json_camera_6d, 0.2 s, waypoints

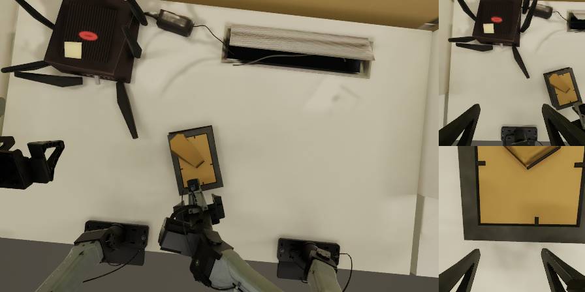R -65 172 671, -15 -31 94, 98 -20 8, 91. L -343 -3 396, 3 -44 90, 100 9 1, 91. Camera 707, 2 -2 -100
{"right": {"position": [-0.065, 0.172, 0.671], "rotation": [-0.164, -0.930, -0.328, 0.976, -0.202, 0.085], "gripper": 0.091}, "left": {"position": [-0.343, -0.003, 0.396], "rotation": [0.082, -0.895, -0.438, 0.996, 0.086, 0.010], "gripper": 0.091}}

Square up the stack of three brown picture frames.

{"right": {"position": [-0.054, 0.148, 0.682], "rotation": [-0.165, -0.914, -0.371, 0.983, -0.181, 0.008], "gripper": 0.092}, "left": {"position": [-0.343, -0.003, 0.396], "rotation": [0.080, -0.895, -0.438, 0.996, 0.084, 0.010], "gripper": 0.092}}
